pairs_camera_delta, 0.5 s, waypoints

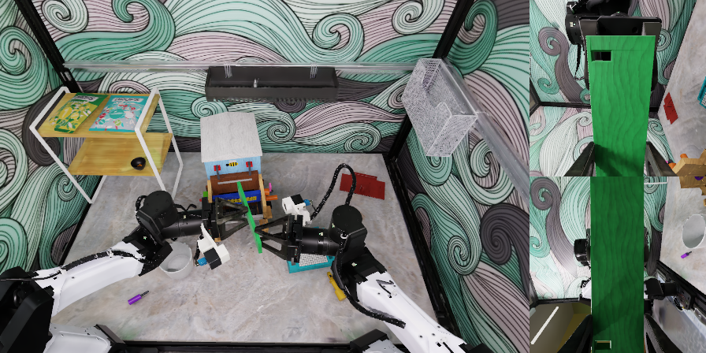R -8 130 663, -99 -7 10, 3 67 75, 44. L -49 92 700, 99 -12 8, 2 67 74, 44. Camera 885, 0 -65 -76

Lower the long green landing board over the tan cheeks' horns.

R: position x=+0 y=-1 z=+0 rotation rx=-0.2 ry=+0.0 rz=+0.1 grip=+13 | L: position x=+0 y=+0 z=+0 rotation rx=-0.3 ry=+0.2 rz=-0.3 grip=-44
